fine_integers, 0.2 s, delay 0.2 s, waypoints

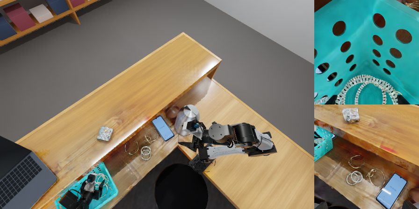R 146 -204 386, 72 47 -52, 54 -84 -1, 79. L 319 251 65, 44 -61 -66, -83 -56 -4, 63. Camera 68 21 1092, 34 -30 -89, -67 -75 0
14642,-20368,38568,-24140,-7035,-13585,7852,31855,25077,6537,22663,-12290,10573,6306

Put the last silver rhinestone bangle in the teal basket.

14700,-20329,38534,-24156,-7072,-13554,7932,31151,24013,6303,22193,-12127,10264,7696
